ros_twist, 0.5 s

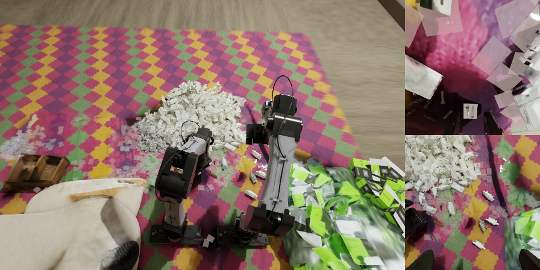R 277 -178 305, 46 0 -89, -2 -100 -1, 92. L 278 49 21, 1 -1 -100, 61 -79 1, 27. Camera -187 47 986, 57 -1 -82, 1 -100 2

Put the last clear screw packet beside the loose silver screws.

right_twist: {linear: {x: 0.000, y: 0.000, z: 0.000}, angular: {x: 0.00, y: 0.00, z: 0.00}}
right_gripper: {position: 0.092}
left_twist: {linear: {x: -0.002, y: 0.001, z: -0.003}, angular: {x: 0.00, y: 0.00, z: -0.01}}
left_gripper: {position: 0.027}
